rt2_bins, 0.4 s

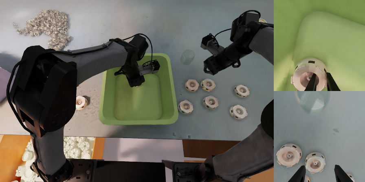R 420 -332 98, 28 -2 -96, 47 -87 16, 52. L 374 -9 31, 8 -23 -97, -94 -35 0, 19. Camera 63 -16 578, 43 2 -90, 3 -100 -1

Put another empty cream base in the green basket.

0 108 119 94 133 153 157 172 128 128 128 128 128 128 239
